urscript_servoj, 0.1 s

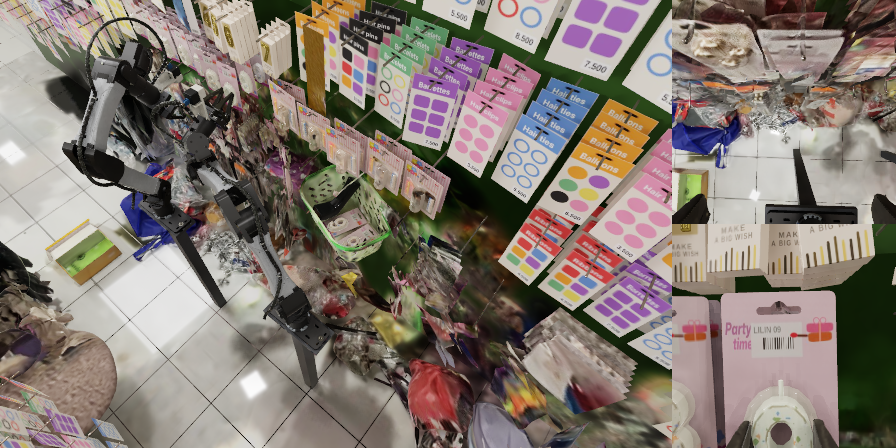R joints 76 127 106 71 62 -48, 272 165 1222, 93 8 36, 8 -100 2, 35. L joints 22 64 91 -91 9 19, 195 362 1111, 47 2 -88, 2 -100 -1, 93. Camera -260 -670 2002, 42 34 -84, 63 -78 0
servoj([1.3245, 2.2158, 1.8512, 1.2460, 1.0813, -0.8393]) # right
rq_move(158) # right
servoj([0.3890, 1.1089, 1.5840, -1.5820, 0.1604, 0.3353]) # left
rq_move(0) # left

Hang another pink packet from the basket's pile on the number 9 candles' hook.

servoj([1.3179, 2.2282, 1.8730, 1.2557, 1.0720, -0.8548]) # right
rq_move(179) # right
